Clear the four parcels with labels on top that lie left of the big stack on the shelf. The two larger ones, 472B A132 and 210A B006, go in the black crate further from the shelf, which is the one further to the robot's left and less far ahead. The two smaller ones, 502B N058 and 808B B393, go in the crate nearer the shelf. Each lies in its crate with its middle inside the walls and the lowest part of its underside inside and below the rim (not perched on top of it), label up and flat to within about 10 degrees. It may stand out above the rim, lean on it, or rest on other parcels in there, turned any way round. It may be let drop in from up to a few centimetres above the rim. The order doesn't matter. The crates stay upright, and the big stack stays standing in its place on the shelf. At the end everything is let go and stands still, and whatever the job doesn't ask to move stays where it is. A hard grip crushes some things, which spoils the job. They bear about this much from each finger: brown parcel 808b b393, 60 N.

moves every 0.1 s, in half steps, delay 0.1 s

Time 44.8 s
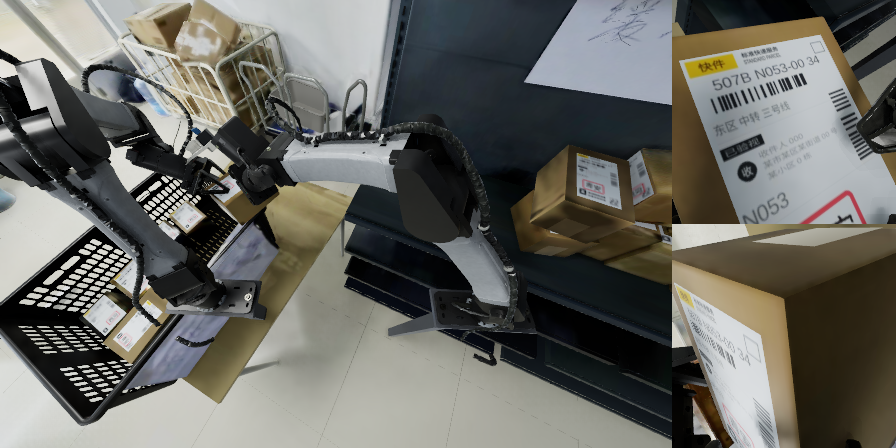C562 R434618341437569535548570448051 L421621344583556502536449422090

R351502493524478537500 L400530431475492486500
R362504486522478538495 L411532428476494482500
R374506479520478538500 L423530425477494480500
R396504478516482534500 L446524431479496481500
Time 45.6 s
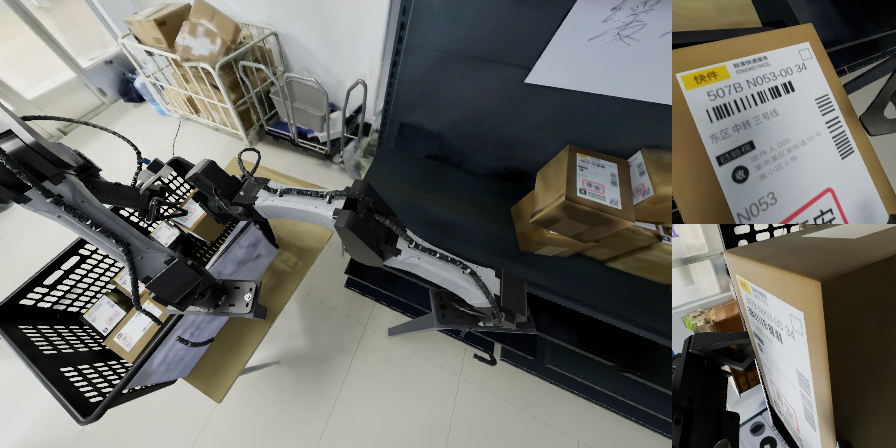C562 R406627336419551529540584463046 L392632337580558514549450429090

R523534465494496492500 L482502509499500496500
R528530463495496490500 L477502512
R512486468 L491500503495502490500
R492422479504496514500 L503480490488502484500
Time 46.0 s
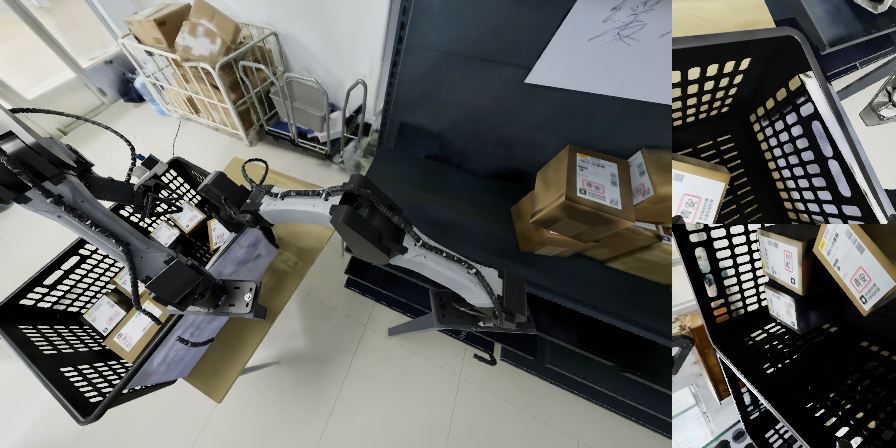C562 R413640332426562526550577460046 L387631341576563517552457426090

R488382486505496518500 L511460485487502481500
R487372489507498519500 L517446480487500481500
R491384489505498516500 L520442477490500484500
R495426488503498509500 L522452476490500484500
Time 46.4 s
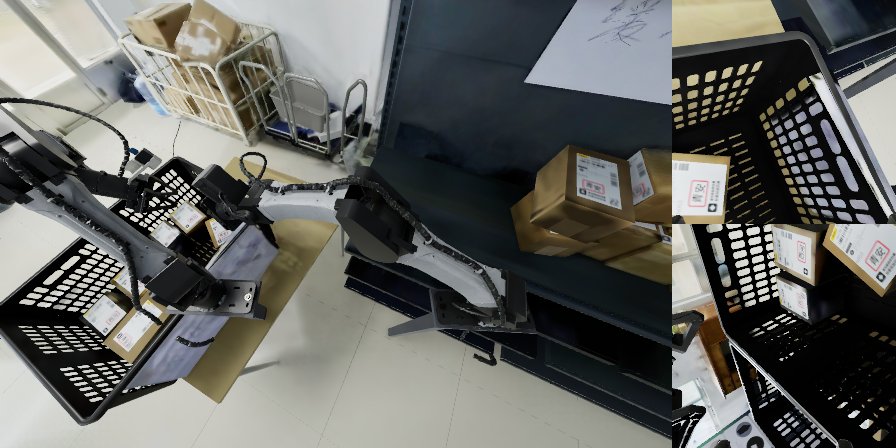C562 R412626332422556527545581462046 L385628342576562517552457426090

R495462488 L520460477492500487500
R495484488 L519470479490502486500
R496488486 L519478479490502484500
R495486488 L517480478490502484500
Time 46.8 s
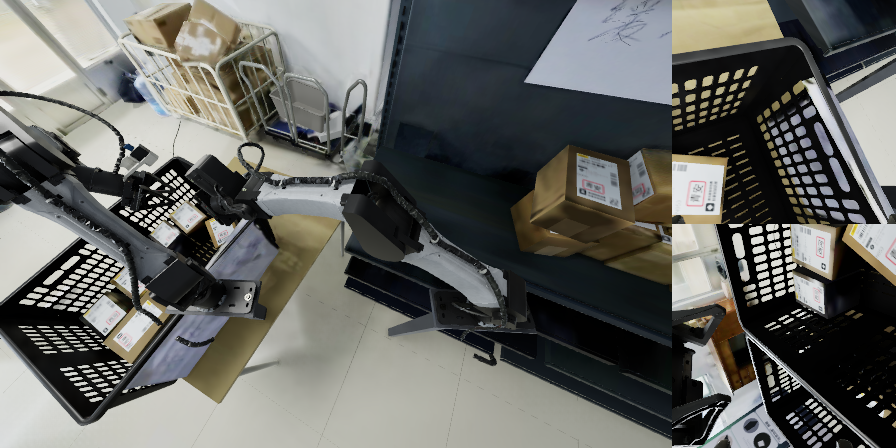C562 R413624332421556527544581462046 L385625342576563517552458426090

R493484489 L519482479490500484500
R495484490 L517484480490500486500
R496484492 L516486484491500489500
R497484497 L515488486491500489500
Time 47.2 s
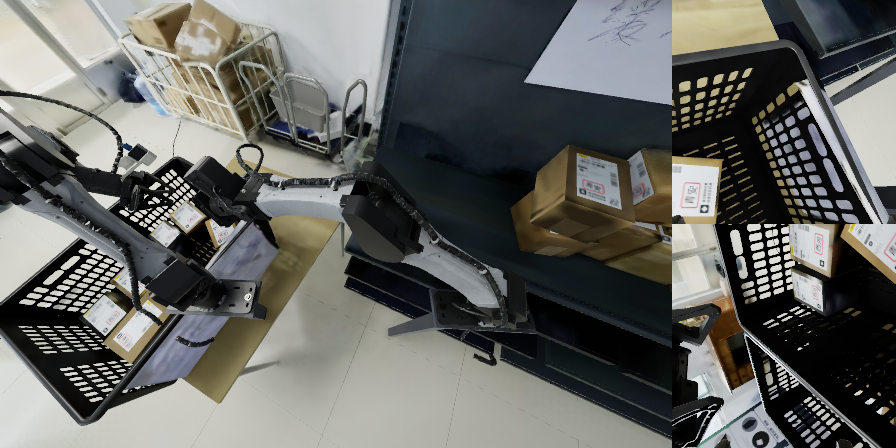C562 R412624330421556526545581462046 L386624341577562517551456426090

R498484499 L515488486491500489500
R499486502 L514490488491500489500
R499486502 L514490488491500489500
R499490502 L514488488491500489500
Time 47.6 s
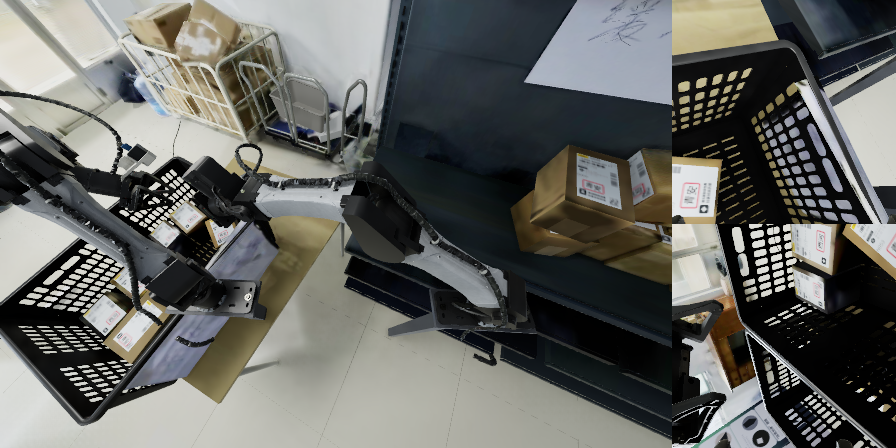C562 R412622330421555527544582463046 L386624341577562517551457426090

L516488488491500489500
L516488488491500489500
R499504502 L514488488491500489500
R499504502 L514488488491500489500
R499504502 L516488488491500489500
R499504502 L516488488491500489500
R499504502 L514488488490500491500
R499504502 L514488488490500491500
R499504502 L514486488492500491500
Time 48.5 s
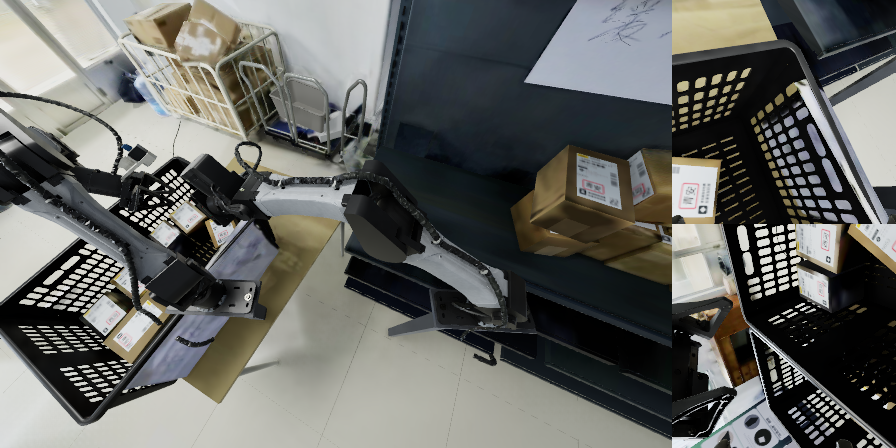C562 R412621330420555526544582463046 L386624341577561517551456426090

L514486488492500491500
L514486488492500491500
L514486488492500491500
R533498508499498489500 L532484493488502490500
R567492515500494481500 L549482498485506489500
R615486519499488468494 L573478506482508490500
R650468528499484464495 L591474512482510492500
R673456531501480465495 L598466514483510495500
R683462524499476464500 L593458519489508501500
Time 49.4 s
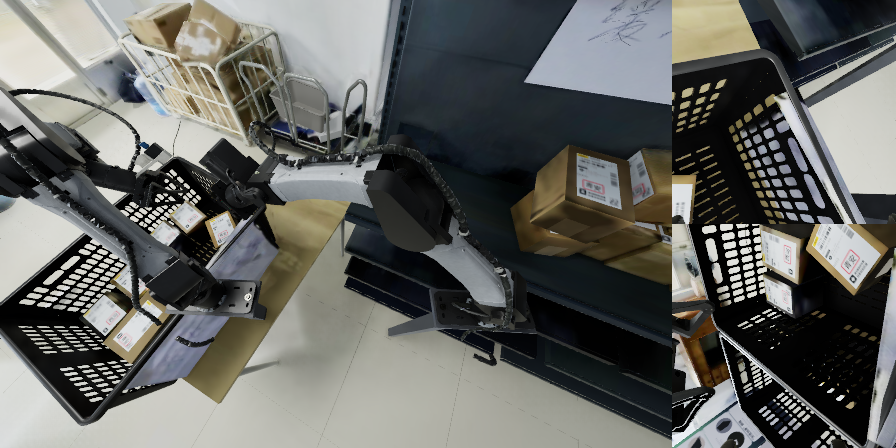C562 R432617334429567522558573464040 L397624342581559505543447427090

R687480511498472466500 L589458524492508504500
R689494500496472465500 L588462526494506505500
R690502495495472469500 L588468528497506503500
R689498492496472472500 L586470527497506503500
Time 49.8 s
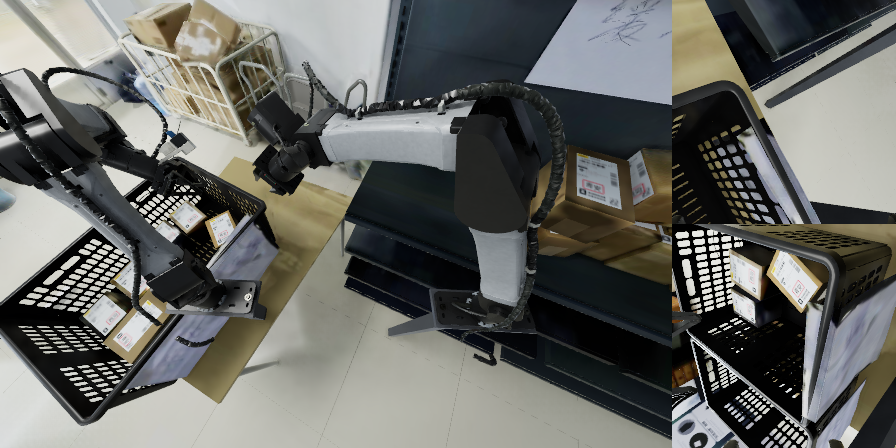C562 R462611339437576516570564469039 L412620344580560493537442427090

R689492492499474477494 L583470530501504504500
R689488492500476479494 L583472530503504505500
R688488488503478482495 L585472529505504506500
R687490485505480483500 L585472531507504504500
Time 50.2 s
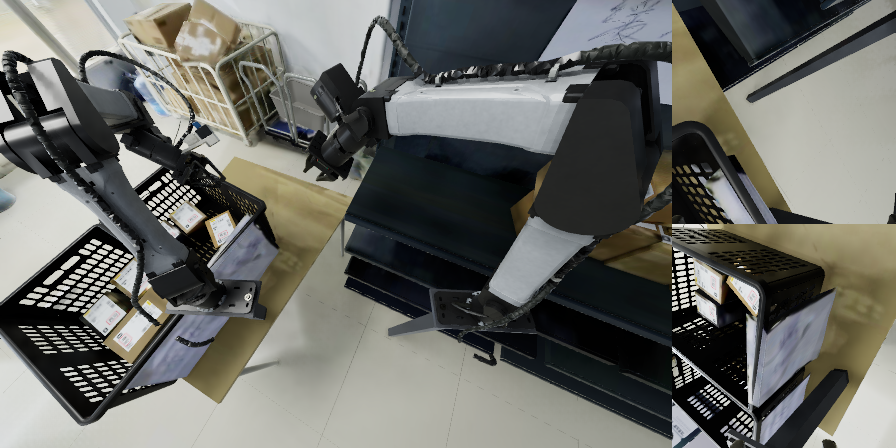C562 R492605343443581514577559475033 L426616346578560484533438429090

R687494479508482482500 L584474533509502505500
R684496474510484482500 L583476535511502504500
R684500470512486481495 L585476537515502505500
R683504465512488481495 L586476541520502504500
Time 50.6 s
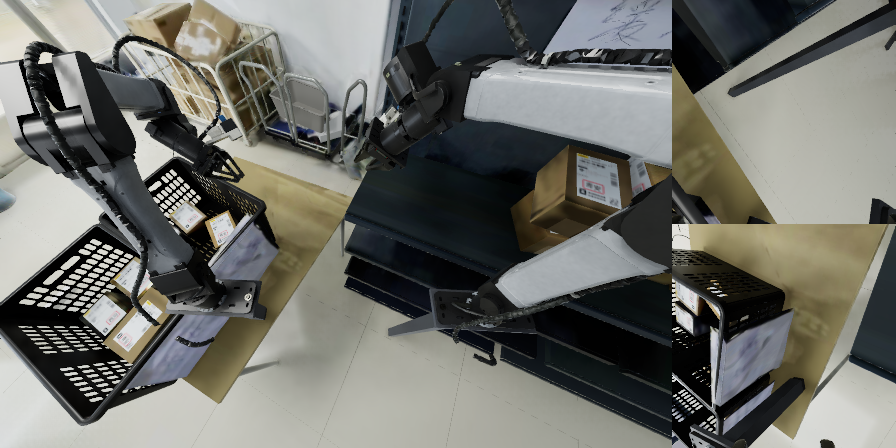C562 R522600344448583521581556481030 L440613346576559474529433431090

R680506460514490481495 L588476547524502503500
R679506456515492479500 L590474553529502503500
R674506448515494479495 L593474557533502502500
R669504444517496480500 L598474560536502499500
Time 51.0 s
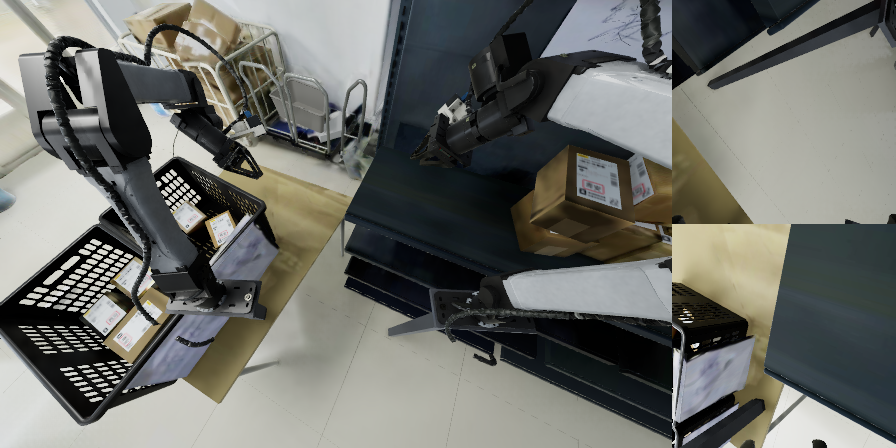C562 R554596342457583534584551483024 L454610344573559466526430434090

R663502440518498483495 L604474564539500497500
R660500439517502485500 L607474565542500494500
R652492437521504486494 L611472566543500490500
R644486434523506486495 L616468566543500488500
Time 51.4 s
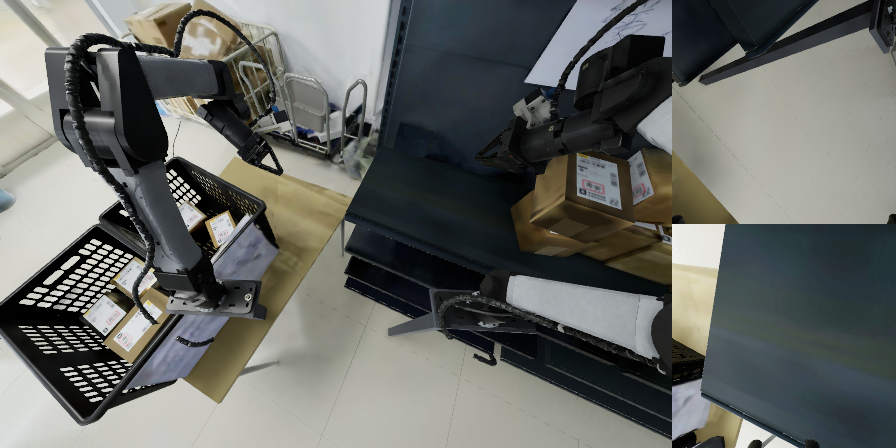C562 R583592337470582549587545480018 L466607344569561462525430433090

R635480431528506486494 L618464566544498487500
R628476431531506487500 L623464564543498484500
R623470428535506482495 L626464560541498482500
R621462427539506477500 L630462562542498480500
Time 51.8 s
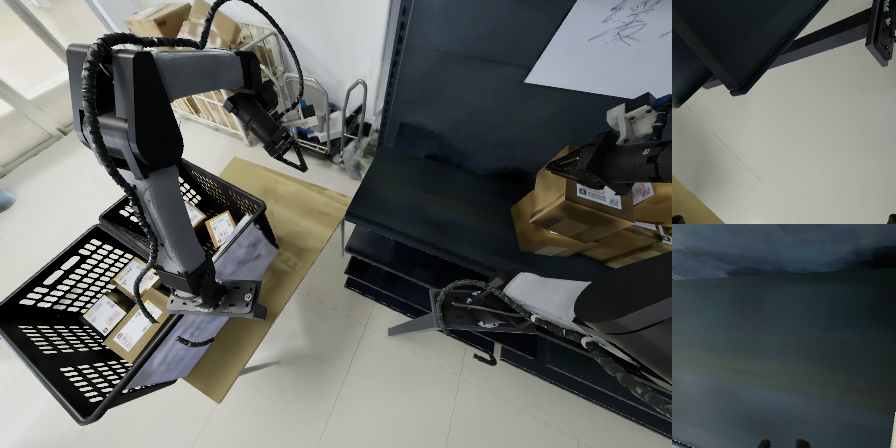C562 R612588325488576564587539470011 L482604344566564461524432430090

R619468422541504471500 L636460560541498477500
R616476417542502467500 L643462558539498475500
R607504414541496463500 L662462553538498472500
R598524413543490457500 L675460549537498470500
